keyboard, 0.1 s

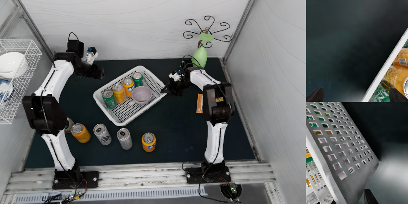R 64 803 576, -73 68 4, 68 73 -10, 22. L -302 712 631, 19 87 46, 96 -7 -27, 82. Camera 892, 0 84 54, 100 0 0

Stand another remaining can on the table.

R> d3 s1 x22 L> d12 s2 e2
